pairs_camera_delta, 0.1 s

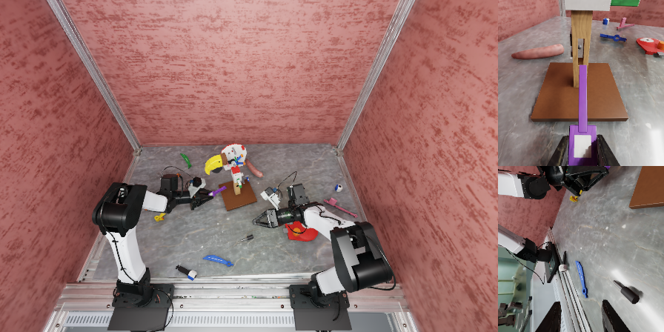R 32 211 812, -92 27 29, 34 17 93, 33. L -177 132 964, 89 -2 45, 32 72 -62, 23. Camera 889, 0 -64 -77

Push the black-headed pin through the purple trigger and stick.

R: position x=+5 y=+9 z=+1 rotation rx=+10.4 ry=-5.6 rz=-7.4 grip=+1 | L: position x=+0 y=-2 z=+2 rotation rx=+0.5 ry=+0.2 rz=-0.1 grip=-23
